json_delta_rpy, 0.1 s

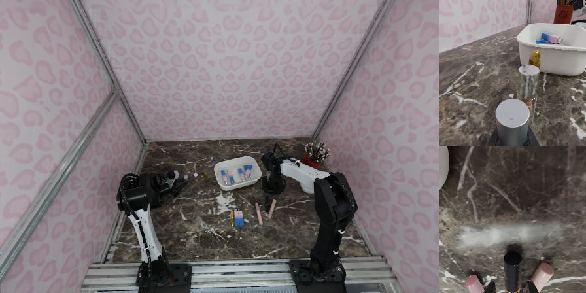R 319 -174 50, -8 6 -100, -17 -99 -4, 29. L 414 254 40, 49 -86 -13, -87 -50 0, 21. Camera -90 77 893, 66 -1 -75, -2 -100 -1

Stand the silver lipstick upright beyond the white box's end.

{"right": {"position": {"x": -0.2, "y": 0.2, "z": -6.2}, "rotation": {"roll": -0.1, "pitch": 1.0, "yaw": -0.4}}, "left": {"position": {"x": -0.8, "y": 0.1, "z": 0.2}, "grip": 0.45}}
